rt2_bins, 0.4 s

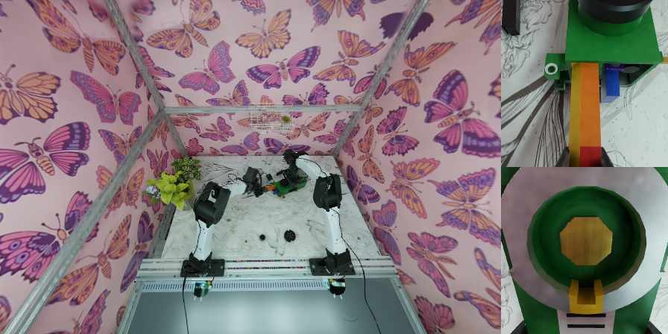R 451 -175 61, 2 -3 -100, -93 -38 0, 72. L 407 -14 55, 27 -64 -72, -92 -39 -1, 21. Camera -114 77 889, 65 0 -76, -1 -100 0

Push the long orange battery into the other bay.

0 125 135 128 126 129 127 168 128 127 128 128 128 127 205
